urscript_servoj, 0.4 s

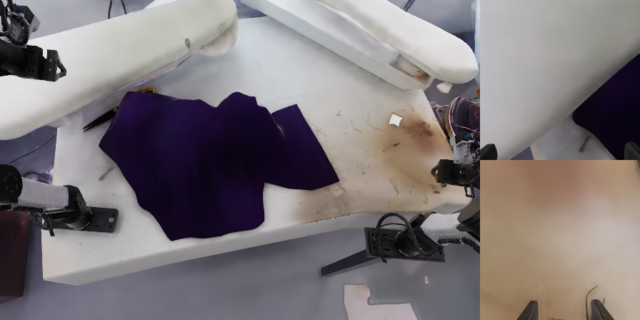R joints -41 75 32 -28 -15 -33, 219 -588 42, 41 -1 -91, -8 -100 -3, 39. L joints 12 77 99 -83 5 12, 281 500 320, 48 0 -88, -2 -100 -2, 94. Camera -187 -3 899, 42 2 -91, 8 -100 1
servoj([-0.7105, 1.3100, 0.5663, -0.4910, -0.2653, -0.5828]) # right
rq_move(149) # right
servoj([0.2070, 1.3522, 1.7218, -1.4494, 0.0960, 0.2097]) # left
rq_move(0) # left

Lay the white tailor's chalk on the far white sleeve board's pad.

servoj([-0.3901, 1.3406, 0.6273, -0.3602, -0.0756, -0.1273]) # right
rq_move(121) # right
